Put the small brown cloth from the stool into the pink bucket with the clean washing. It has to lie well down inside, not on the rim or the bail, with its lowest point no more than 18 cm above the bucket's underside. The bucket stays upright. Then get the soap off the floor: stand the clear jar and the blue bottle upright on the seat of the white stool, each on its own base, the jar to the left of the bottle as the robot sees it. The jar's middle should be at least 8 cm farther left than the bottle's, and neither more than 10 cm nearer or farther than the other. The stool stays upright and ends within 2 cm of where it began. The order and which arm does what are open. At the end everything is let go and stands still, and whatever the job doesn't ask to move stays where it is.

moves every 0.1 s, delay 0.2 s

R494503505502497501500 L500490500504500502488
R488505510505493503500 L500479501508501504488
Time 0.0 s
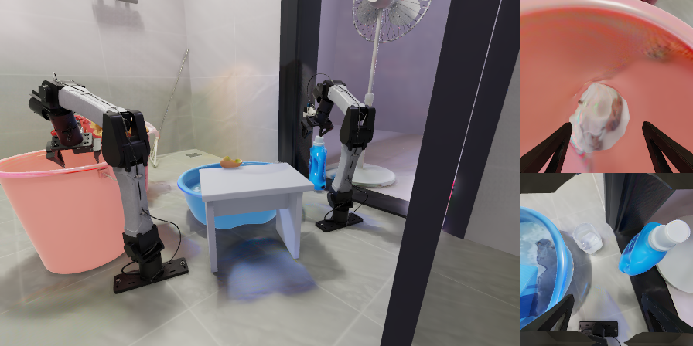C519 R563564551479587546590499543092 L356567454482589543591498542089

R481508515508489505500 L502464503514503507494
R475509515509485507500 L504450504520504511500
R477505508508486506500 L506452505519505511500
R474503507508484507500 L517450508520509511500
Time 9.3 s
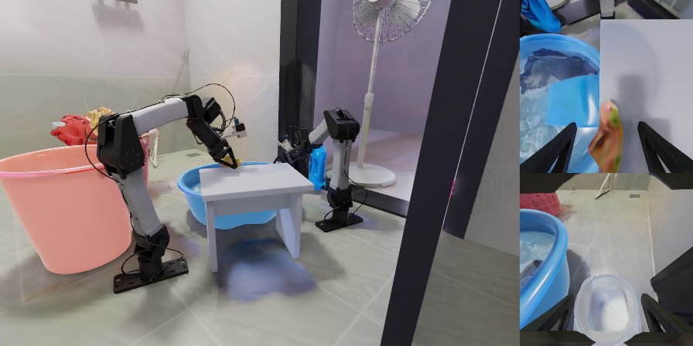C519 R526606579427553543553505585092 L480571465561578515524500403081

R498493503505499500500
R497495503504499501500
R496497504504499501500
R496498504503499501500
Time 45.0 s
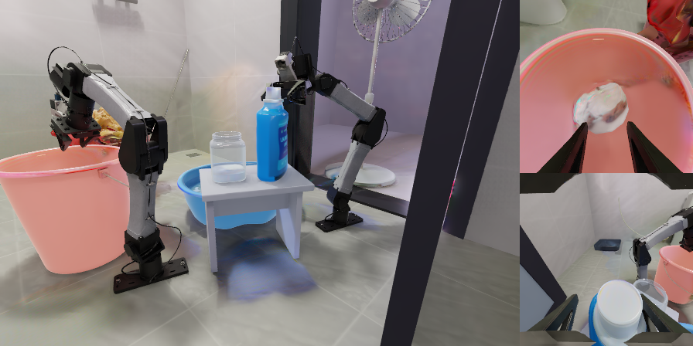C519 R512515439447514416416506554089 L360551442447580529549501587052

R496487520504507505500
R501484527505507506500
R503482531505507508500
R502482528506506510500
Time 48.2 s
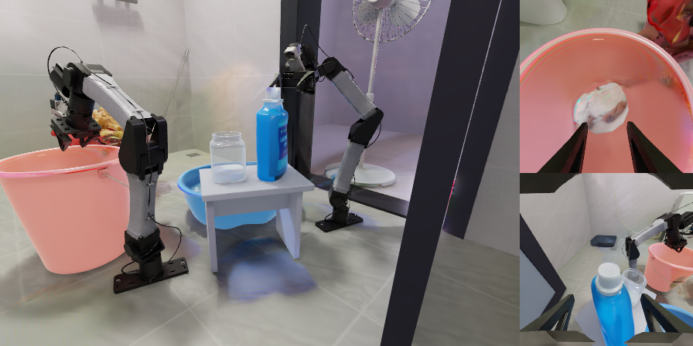C519 R519509454443519420419501558091 L360551442447580529549501587052

hold
hold
hold
hold
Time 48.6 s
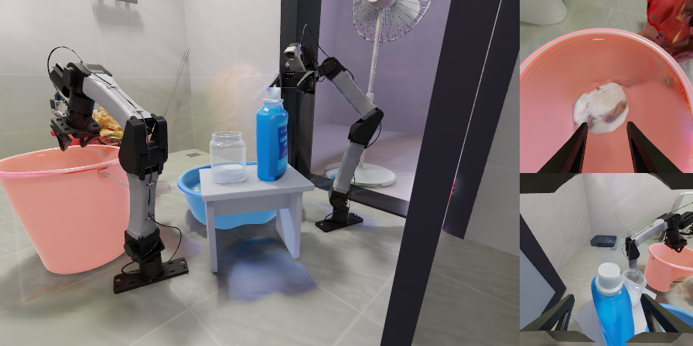C519 R519509454443519420419501558091 L360551442447580529549501587052

hold
hold
hold
hold
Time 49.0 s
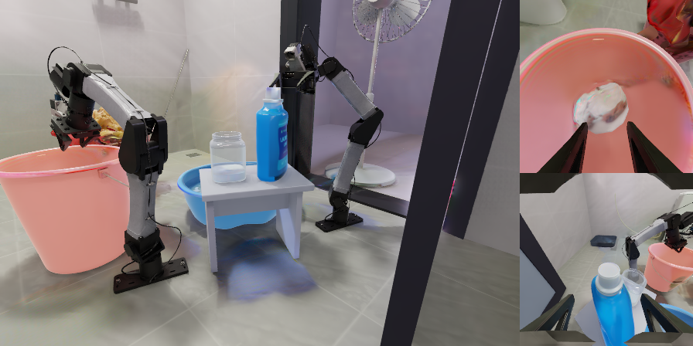C519 R519509454443519420419501558091 L360551442447580529549501587052

done
